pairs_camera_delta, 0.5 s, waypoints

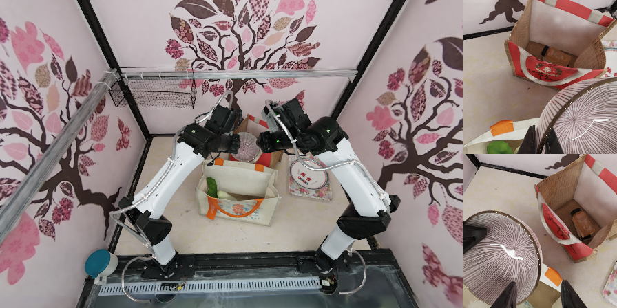R 116 -43 661, -35 0 94, 92 -19 35, 41. L 0 -41 708, 29 -3 96, 95 16 -28, 7. Camera 878, 1 -64 -77

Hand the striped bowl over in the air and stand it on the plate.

R: grip=-1 | L: position x=+1 y=+0 z=+2 rotation rx=-0.4 ry=-0.1 rz=+0.1 grip=-7
